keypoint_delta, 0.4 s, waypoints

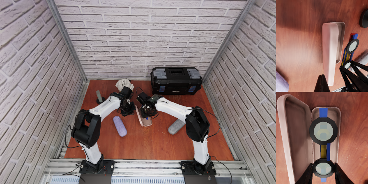R 75 814 437, -8 98 20, 96 2 28, 38. L -24 792 441, 40 91 11, 88 -42 24, 0. Camera 900, 1 78 62, 100 -2 0

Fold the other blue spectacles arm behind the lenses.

R503502497519503494492501484 L500499501500501501500501501
